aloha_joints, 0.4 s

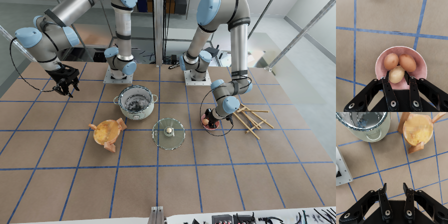R joints 50 -105 120 -111 -87 -114, 402 -510 224, 10 -3 -99, 96 -26 10, 56. L joints -77 -108 -112 -57 90 -87, 507 350 42, -15 -2 -99, 98 15 -15, 51. Camera 870 11 807, -50 6 -86, 3 100 6
[-1.351, -1.892, -1.960, -0.999, 1.576, -1.515, 0.58, 0.880, -1.828, 2.096, -1.941, -1.517, -1.986, 0.64]

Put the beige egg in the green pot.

[-1.366, -1.790, -1.826, -1.232, 1.574, -1.529, 0.12, 0.880, -1.828, 2.096, -1.941, -1.517, -1.986, 0.63]
